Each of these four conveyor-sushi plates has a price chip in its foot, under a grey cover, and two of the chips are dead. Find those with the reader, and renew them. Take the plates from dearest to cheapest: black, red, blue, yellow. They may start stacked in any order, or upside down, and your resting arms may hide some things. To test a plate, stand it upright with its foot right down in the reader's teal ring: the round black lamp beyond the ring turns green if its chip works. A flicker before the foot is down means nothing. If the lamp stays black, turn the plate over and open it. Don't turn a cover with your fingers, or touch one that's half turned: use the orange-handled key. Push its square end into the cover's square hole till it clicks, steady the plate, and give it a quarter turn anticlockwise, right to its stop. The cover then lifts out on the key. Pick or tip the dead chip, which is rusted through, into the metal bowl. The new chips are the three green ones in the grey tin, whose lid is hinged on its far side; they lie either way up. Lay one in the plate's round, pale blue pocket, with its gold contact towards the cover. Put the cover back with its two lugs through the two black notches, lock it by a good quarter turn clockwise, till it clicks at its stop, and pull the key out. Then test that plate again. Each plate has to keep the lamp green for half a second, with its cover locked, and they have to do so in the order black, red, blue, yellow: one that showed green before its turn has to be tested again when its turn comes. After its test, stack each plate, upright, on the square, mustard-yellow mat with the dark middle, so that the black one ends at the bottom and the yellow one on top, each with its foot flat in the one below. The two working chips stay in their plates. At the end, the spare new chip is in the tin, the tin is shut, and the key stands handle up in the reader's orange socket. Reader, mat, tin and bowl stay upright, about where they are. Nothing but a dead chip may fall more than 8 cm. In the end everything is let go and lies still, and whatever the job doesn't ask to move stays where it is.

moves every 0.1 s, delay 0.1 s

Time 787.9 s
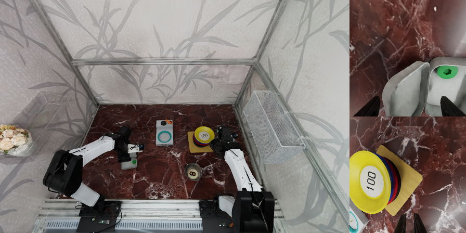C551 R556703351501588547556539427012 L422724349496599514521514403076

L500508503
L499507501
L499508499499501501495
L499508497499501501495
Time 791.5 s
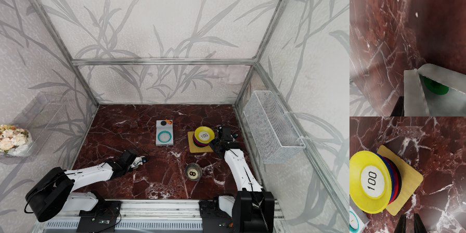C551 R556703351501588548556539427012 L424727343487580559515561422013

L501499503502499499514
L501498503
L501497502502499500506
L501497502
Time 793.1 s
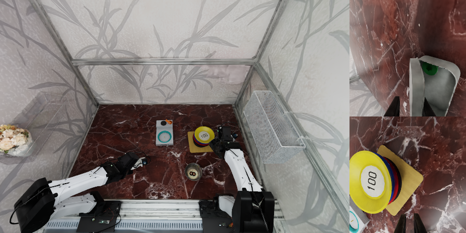C551 R556703351501588548556539427012 L428715336490578562515563424024

L495487487498498502500
L494493492498498502500
L494498496498498503500
L497498498
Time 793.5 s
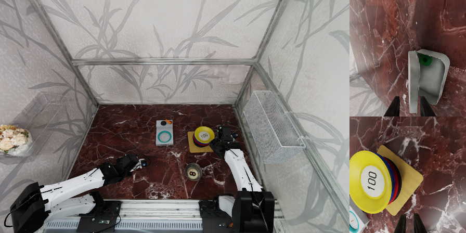C551 R556703351501588548556539427012 L427714334488578561516562423024

L498497500
L500496501
L500497501
hold
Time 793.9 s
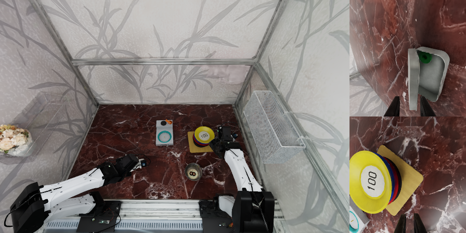C551 R556703351501588548556539427012 L427713334487578561516562423024

hold
L499501503492500499495
L498500507485500497495
L499499510479501494492
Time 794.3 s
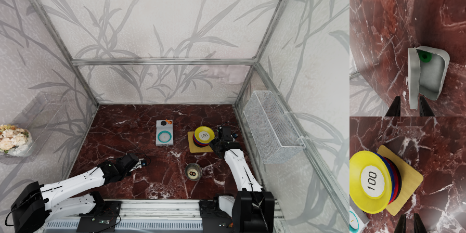C551 R556703351501588548556539427012 L426712336486582555519557420019

L501502507475503493492
L503505503472505493492
L504507500471506493494
L504508496471507493495
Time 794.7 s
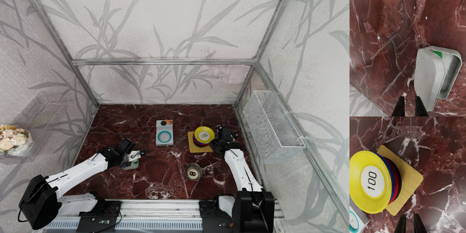C551 R556703351501588548556539427012 L425711341489592537523539411009

L503509493472507493495
L504513486479506494495
L505517480486505495500
L506519475492505496500
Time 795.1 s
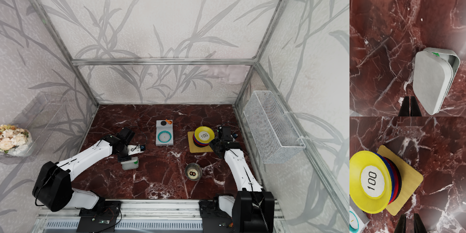C551 R556703351501588548556539427012 L426713342494598520523521405000

L505521474494504497500
L505520477496503497500
L507516483499502496500
L507511489500501496500
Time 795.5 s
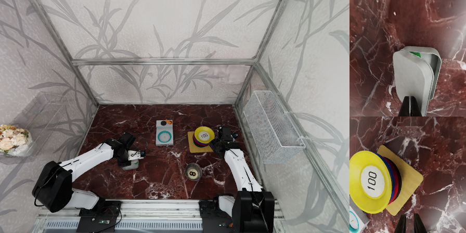C551 R556703351501588548556539427012 L425720335493599514520516403000

L506511491500500496500
L505511492499500496500
L504512492499500497500
L504510492499501497500
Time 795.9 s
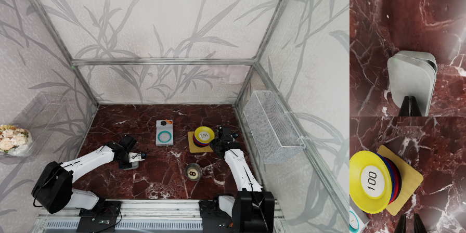C551 R556703351501588548556539427012 L426722335493599516521517404000

L504511492499501497500
L503512493498501497500
L502513493498501497500
L502514493498501498500
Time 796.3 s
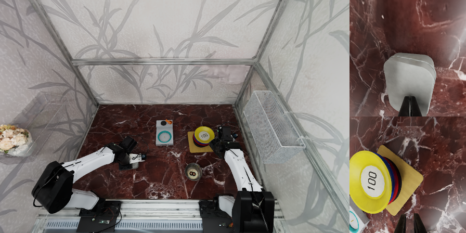C551 R556703351501588548556539427012 L426724334494598517521517404000

L502512492498501498500
L502510492497501498500
L502508493497501498500
L502508492497501498500
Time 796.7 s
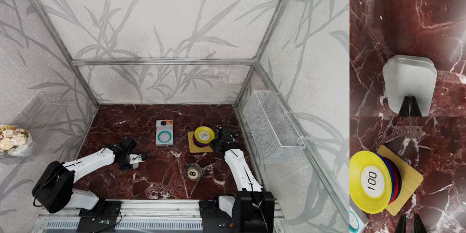C551 R556703351501588548556539427012 L426724334494598517521518404000

L502508492497501498500
L501508492497501498500
L501506493497501499500
L501505494497501499500
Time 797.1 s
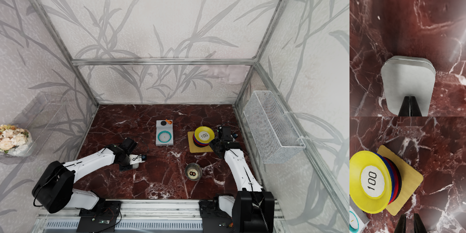C551 R556703351501588548556539427012 L426725334495598517521517404000

L501505494497501499500
L501505494497501499500
L501498494
L501492494
L500486495496501498509
L499480497494501498509
L496475501492501497523
L494472505491501497517
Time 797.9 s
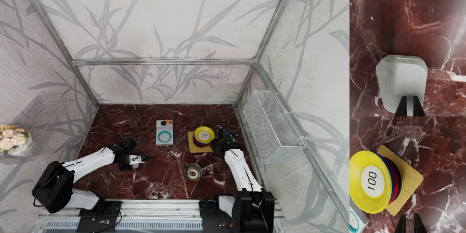C551 R556703351501588548556539427012 L427721334498599511521511403019

L491475503488501498525
L490478499486502498516
L492485495488502499508
L494489494492502500500
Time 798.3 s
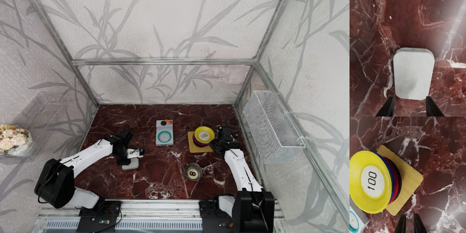C551 R556703351501588548556539427012 L425716336500600502523502403039

L497493493495503500500
L497494496497502500500
L498494499
L498494501
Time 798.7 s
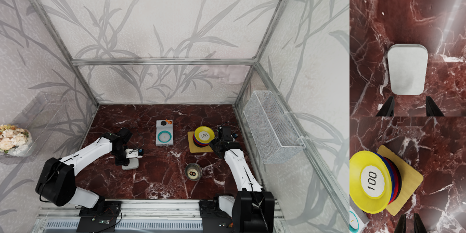C551 R556703351501588548556539427012 L424716334500600498521498402039

L498494501
L499496501
hold
hold
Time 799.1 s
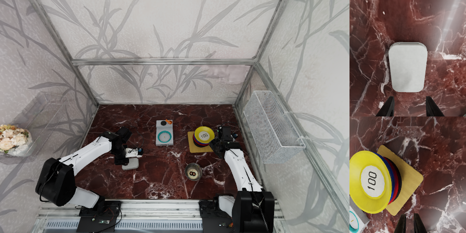C551 R556703351501588548556539427012 L424715334500600497520497402039

hold
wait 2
L491495504506496498500
L482491508512491497500
L475487510518488495500
